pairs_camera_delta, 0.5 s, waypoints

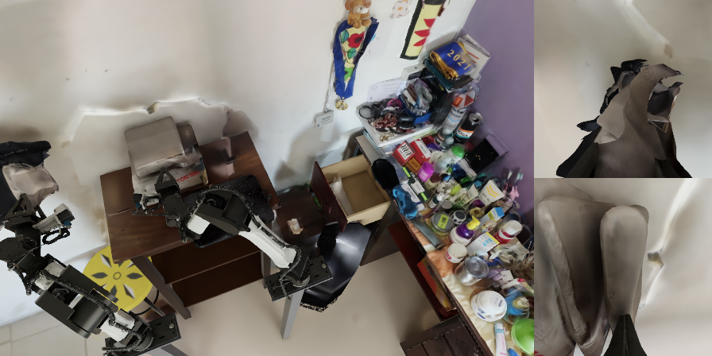R -347 -23 1215, -32 -86 41, 2 -43 -90, 0. L -657 63 998, -26 -87 42, -1 44 90, 42. Camera 1678, 0 -54 -84

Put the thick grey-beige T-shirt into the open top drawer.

R: position x=+0 y=+1 z=+2 rotation rx=-0.3 ry=+0.6 rz=-0.4 | L: position x=+0 y=+0 z=+0 rotation rx=+0.0 ry=-0.1 rz=+0.0 grip=-42
